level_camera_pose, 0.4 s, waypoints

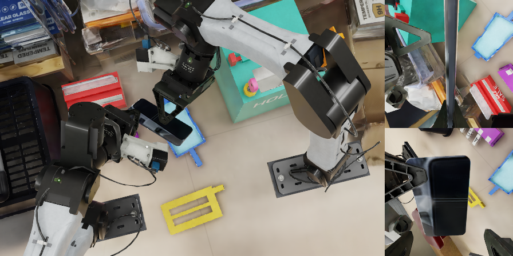R -33 855 186, -33 71 -63, 44 70 56, 89. L -116 865 174, 39 70 59, -34 71 -61, 7. Camera 1157, 0 99 17, 100 0 0
R492714296467571437544570556089 L471716294539570559466571439007

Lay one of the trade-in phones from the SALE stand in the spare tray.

R492714296468571437544570556090 L475718293542570557468571437000
